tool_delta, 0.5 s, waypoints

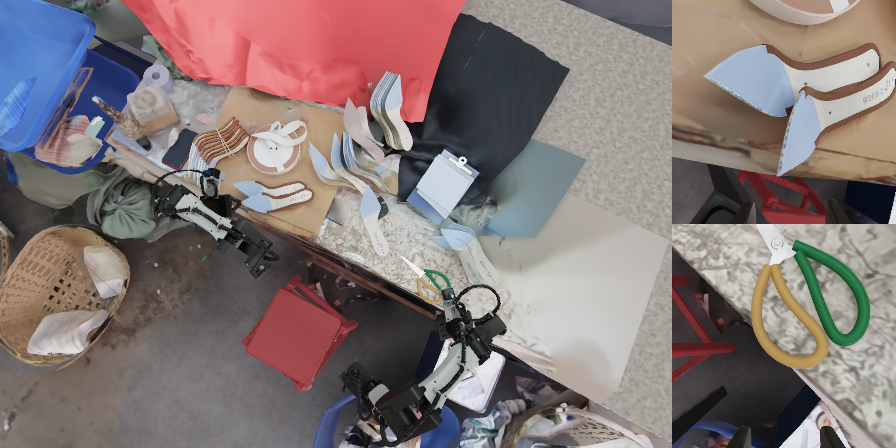R 324 1240 19, -13 88 45, 96 0 27, 34. L -328 1217 358, 47 80 37, 88 -46 -13, 35. Camera 1344, 0 97 23, 100 0 0

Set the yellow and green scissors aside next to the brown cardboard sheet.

R507493535512506480499 L495501510484497486499
